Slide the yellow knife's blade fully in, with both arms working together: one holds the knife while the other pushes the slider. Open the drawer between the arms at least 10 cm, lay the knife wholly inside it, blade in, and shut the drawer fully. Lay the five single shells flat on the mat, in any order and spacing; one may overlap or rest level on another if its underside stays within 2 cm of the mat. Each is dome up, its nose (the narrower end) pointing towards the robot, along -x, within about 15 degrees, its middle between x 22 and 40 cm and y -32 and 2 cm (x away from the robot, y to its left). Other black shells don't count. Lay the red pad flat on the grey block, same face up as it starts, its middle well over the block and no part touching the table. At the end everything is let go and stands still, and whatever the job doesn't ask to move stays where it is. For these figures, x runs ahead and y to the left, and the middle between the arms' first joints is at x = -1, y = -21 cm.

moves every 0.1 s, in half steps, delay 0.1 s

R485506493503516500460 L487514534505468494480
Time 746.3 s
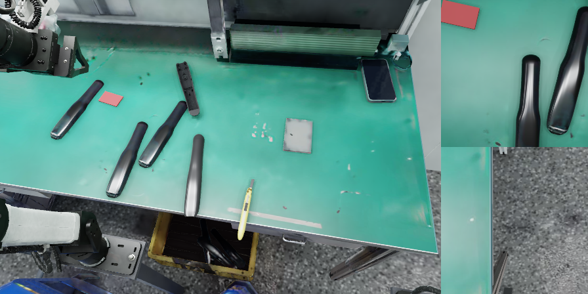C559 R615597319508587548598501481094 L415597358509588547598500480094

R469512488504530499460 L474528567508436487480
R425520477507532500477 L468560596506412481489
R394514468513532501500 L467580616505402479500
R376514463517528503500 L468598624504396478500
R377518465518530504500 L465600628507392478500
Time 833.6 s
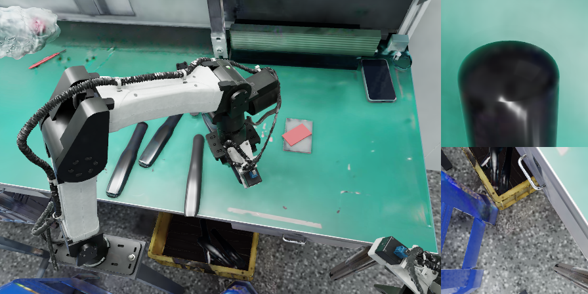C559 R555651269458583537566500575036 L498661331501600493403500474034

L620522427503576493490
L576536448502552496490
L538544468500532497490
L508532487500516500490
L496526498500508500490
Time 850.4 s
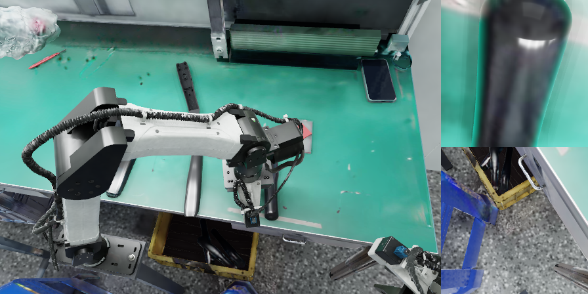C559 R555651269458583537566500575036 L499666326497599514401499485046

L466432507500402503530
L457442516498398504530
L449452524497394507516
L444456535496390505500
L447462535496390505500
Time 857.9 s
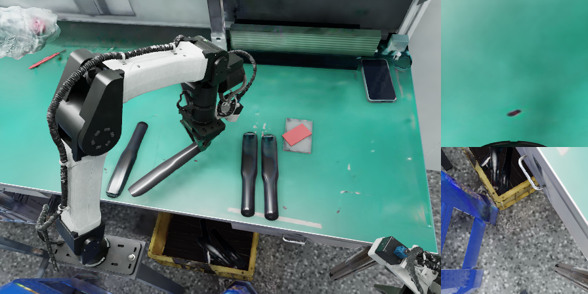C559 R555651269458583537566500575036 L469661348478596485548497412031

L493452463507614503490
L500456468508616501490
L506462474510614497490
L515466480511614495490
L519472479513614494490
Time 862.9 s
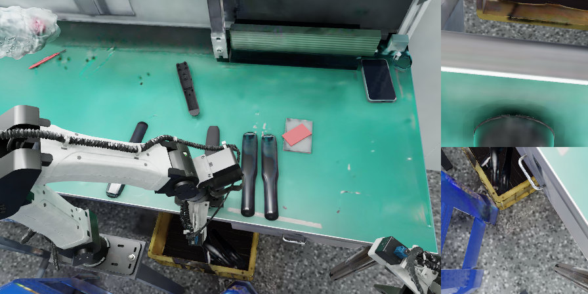C559 R555651269458583537566500575036 L472673321501596526400499508057

L498396501502442482500
L505400521502424469525
L498416536501412467525
L487438554498402467513
L482448572497396465500
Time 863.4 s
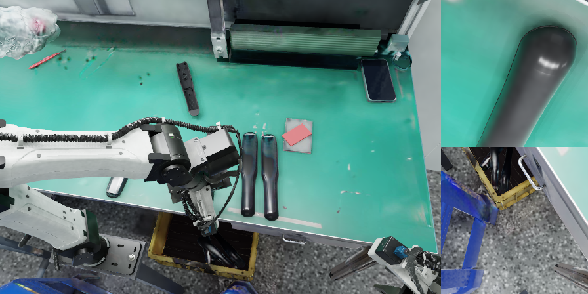C559 R555651269458583537566500575036 L474658325507595529407516468081

L482454579499394461500
L490454579499396457500
L495456582501398453500
L500456590503398449500
L503458601505398448500
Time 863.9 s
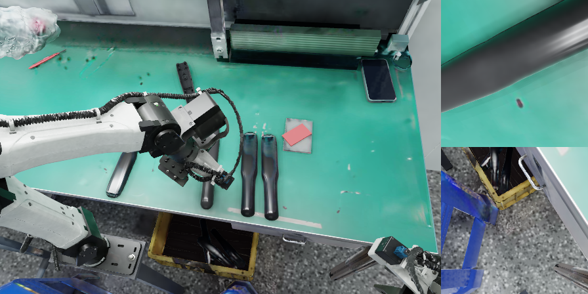C559 R555651269458583537566500575036 L467654340504594533448530420081

L507460613505398445500
L509466616504398443500
L509476613504398443500
L510478608503400442500
L513476608504402440500
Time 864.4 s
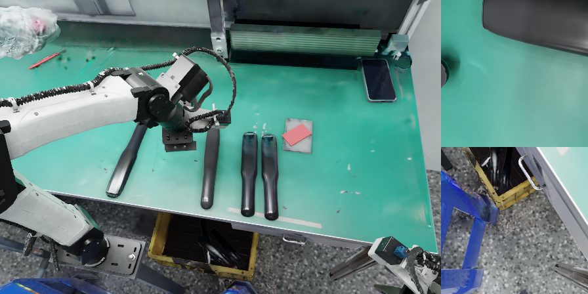C559 R555651269458583537566500575036 L463652359504592539514538409081

L513474611508400438500
L511474612509400437500
L509474613509400437500
L508474615511402436500
L507472617511402433500
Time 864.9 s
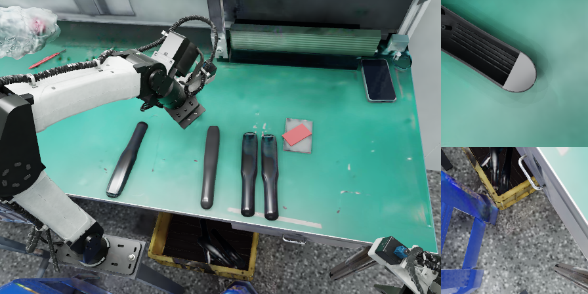C559 R555651269458583537566500575036 L461651376504590544572528437081

L505472617513402432500
L503472618514402434500
L503472618514404434500
L502472616516410437500
L501474615517418441500
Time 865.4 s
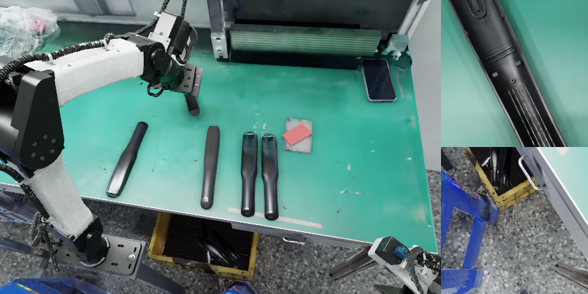C559 R555651269458583537566500575036 L458650394503586551599502489081

L501476598517434451500
L501476585515450462500
L501476560513468474500
L504476547513480481500
L502478538512486486500
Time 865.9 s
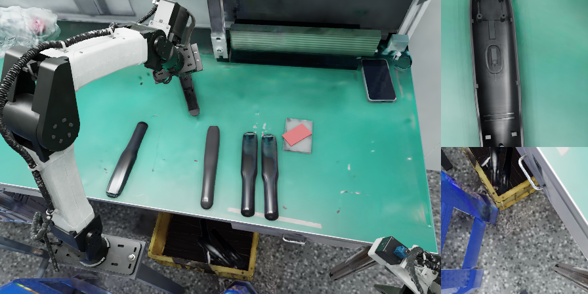C559 R555651269458583537566500575036 L458650403503584554598486516081

L503480535512490489500
L503480535510492490500
L502480533510494490500
L502482530510494493500
L501488519507496495500
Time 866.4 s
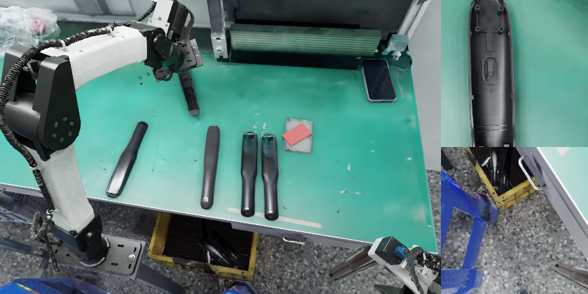C559 R555651269458583537566500575036 L458649406504582557596482519081

L504494509
L502500503
hold
hold
hold
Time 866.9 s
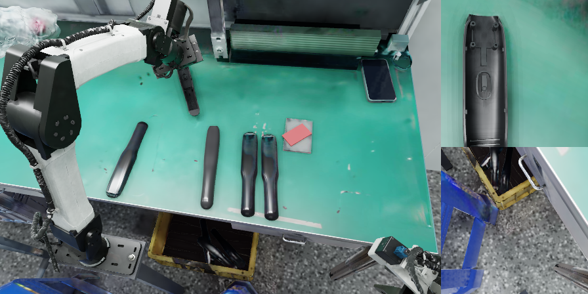C559 R555651269458583537566500575036 L458648408505581558596480520081

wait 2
L492540481488504501500
L482580464477506502500
L472606468451506508500
L467624474427504515500
L477610492422504518500
L484586494424504517500
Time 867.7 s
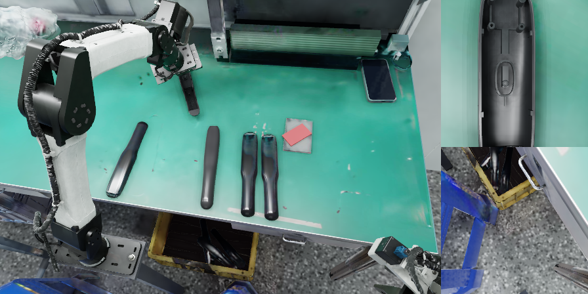C559 R555651269458583537566500575036 L456662413501591541596488525081

L496568491439506514500
L503564490451506510500
L493562463458506510500
L487558443461506511500
L480544433465506510500
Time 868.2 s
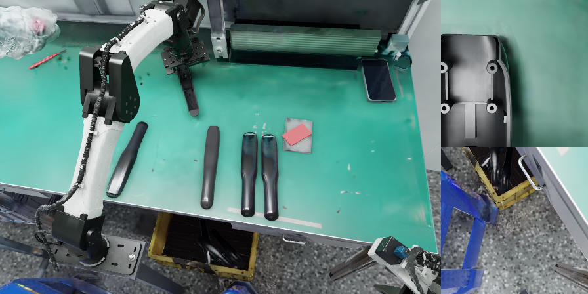C559 R555651269458583537566500575036 L458672421498597525596496526081

L485526447475506506500
L490516458481504504500
L491516460481504504500
L489516461481504504500
L489516461481504504500
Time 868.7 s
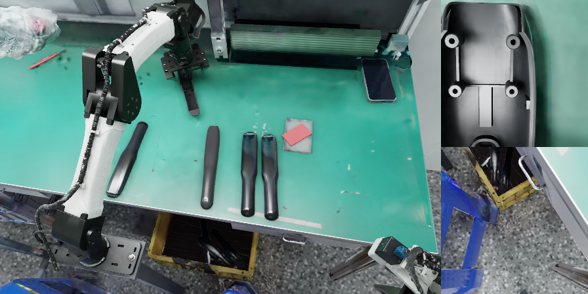C559 R555651269458583537566500575036 L457674419497598521597498526081

L491514463483504504500
L492512471487502502500
L493510480490502503500
L496502488
hold
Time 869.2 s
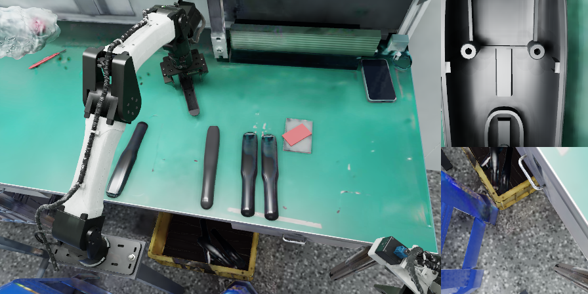C559 R555651269458583537566500575036 L456675414495599513597501524081

hold
L500498503
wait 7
L500498503502500499460
L500498503502500499460
L501500502502500499460
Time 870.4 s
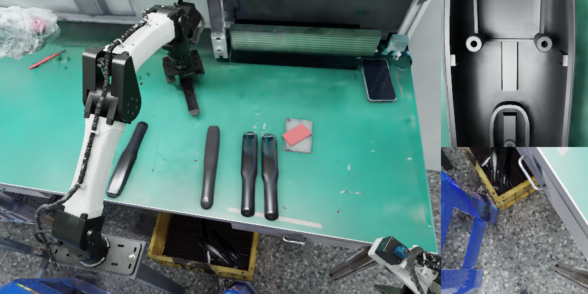C559 R555651269458583537566500575036 L456675414495599513597501524043

L502500503502500499460
L502500503502500499465
L501498502502500499465
L503498500502500499465
R487500485495488503500 L521454537533498484490
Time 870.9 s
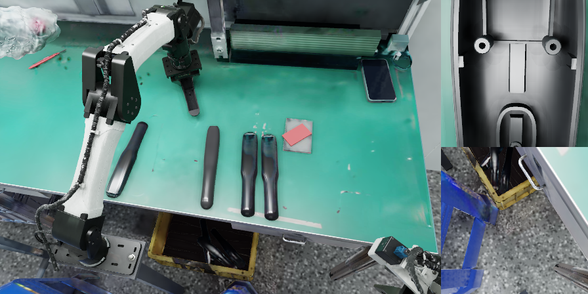C559 R555651269458583537566500575036 L456676414495599513597501524037

R474500470489476505500 L540410574565496471490
R456488482476486525532 L550374553578494452490
R442476502465498540532 L561342530585492437490
R438462554458526559517 L572330491573490419490
R434456584457538570500 L585330474560490408490
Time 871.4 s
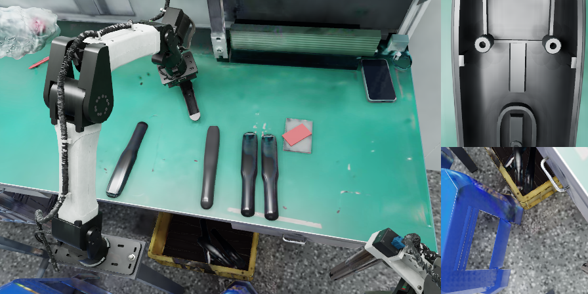C559 R551649272450581530571520567068 L457667407513592537594477526037

R430452601459538581500 L610312478552496394490
R422446604463532585500 L629298477547502386490
R418434612470524595500 L642306451546514382490
R418416622477526602500 L647320413545524380490
R425396632486524611500 L642350375540536383490
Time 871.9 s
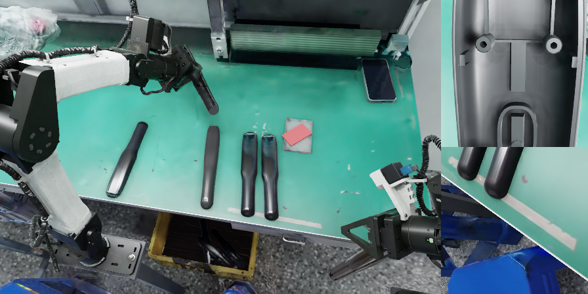C559 R544645296430563534571565525068 L473647393558562552563425519037

R428380637496522616500 L634358361539544382490
R436388634499516613500 L619380364533546391490
R441400630498514612500 L611394362529548399490
R441440642495514599500 L621426370520548417490
R442484657486516591500 L633470373509546437490
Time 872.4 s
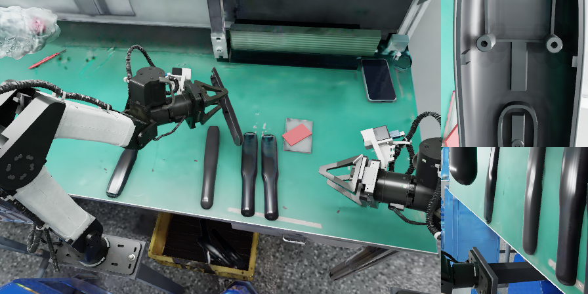C559 R534640319414529543533594503068 L492644367589523538522403508037

R426494638490512573500 L626464401509538454490
R410480623500510562500 L605432440515524462490
R397444580516506547500 L566408483522510465490
R395414528527500535500 L542414507521502471490
R416418503526498526500 L522436514515498477490
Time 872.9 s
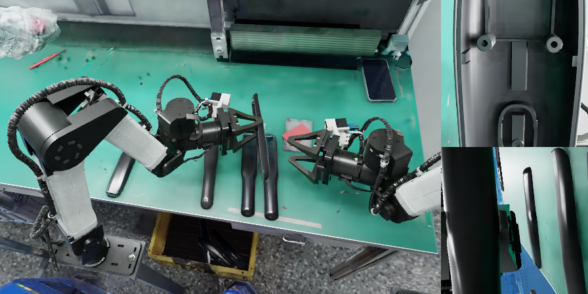C559 R517646336411511544508599491068 L509646351597511520510401507037

R438448502517498517500 L518450512512498482490
R469474508510502510500 L518452512512498482490
R487486509507502507500 L518454512513498484490
R494486509506502505500 L516456508511498485490
R496488508506502505500 L512466504509500489490
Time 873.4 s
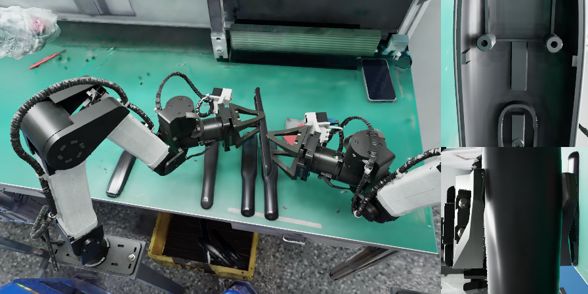C559 R510641336410505544503600495068 L510643353597507521506400505037

R495486506506500505500 L506480501507500493490
R495486506506500505500 L503492500
R495488503506500505500
R497492502
R497496500
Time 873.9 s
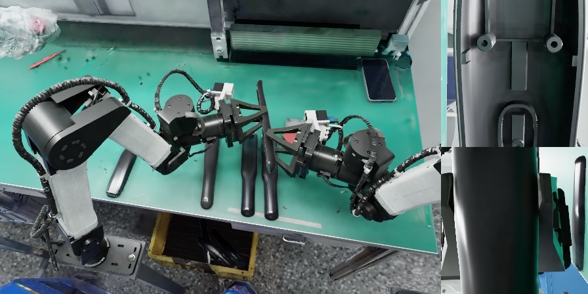C559 R509640337411502545501600498068 L511639353598502522502400501037

R497496500
hold
hold
hold
hold
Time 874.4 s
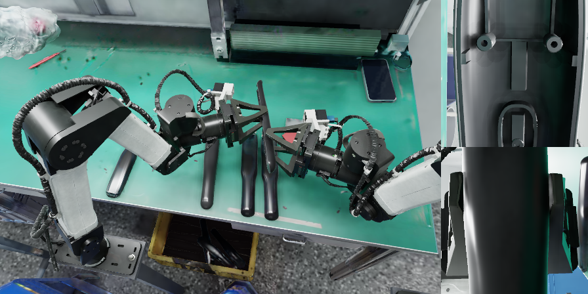C559 R509640337411501545501600499068 L511639353598502522502400501037

R500502500499500498460 L501498494500504500490
R500502500499500498460 L503494490502506499490
R500502500499500498460 L473506490501506504530
R502506499496500498468 L443518492499504508530
R507534507487506489470 L399562496490494531526
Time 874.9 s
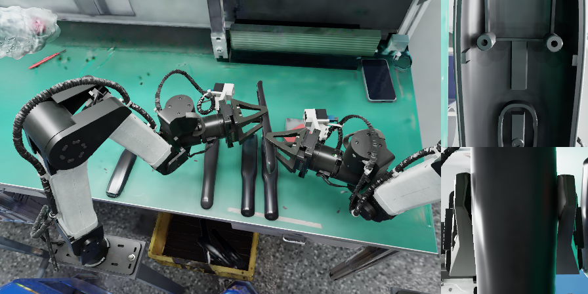C559 R509639337411501545500600499032 L510641352598504521503400502064

R514562517477514482470 L366594505485482552500
R499588508465522461470 L352574502494478571500
R482604498458526444490 L351556493499478584500
R449588480462522426490 L349542492503482594500
R433556474473518414490 L344552491500486603500
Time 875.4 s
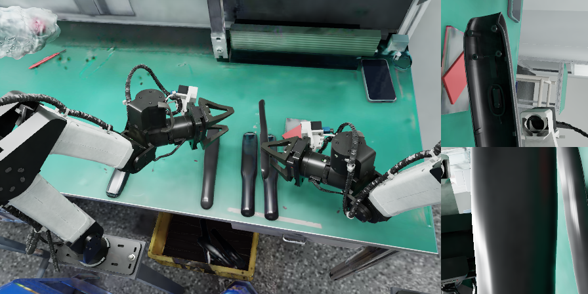C559 R504654336418530549521595477032 L486643356588531537533406500065

R431538478483514404490 L339568494487492612500
R442544477488512393490 L334558495483500618500
R464562477491506384490 L331544490477512617500
R480586475491502374490 L330538481469522615500
R484606474493496370490 L332538470456532610500
